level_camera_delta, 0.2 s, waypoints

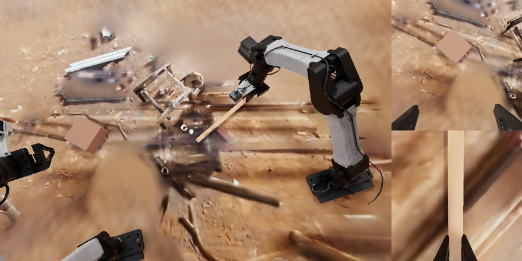R 84 834 417, -28 93 -25, -64 2 77, 15. L -517 546 137, -12 87 48, 97 0 26, 94. Camera 855, -13 94 33, 99 14 0

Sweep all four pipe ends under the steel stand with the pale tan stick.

R488495492497501505485 L500500500500500500501
